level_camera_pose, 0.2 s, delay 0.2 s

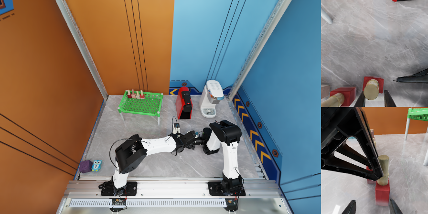R 135 852 399, -100 7 1, 1 2 100, 42. L 91 820 401, -1 78 63, 100 3 -2, 23. Camera 892, 0 77 64, 100 1 0
R534713350400507501501502600042 L523705350499578563600503498023

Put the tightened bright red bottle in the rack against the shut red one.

R534713350400507500501502600042 L523704351499577564600502499000
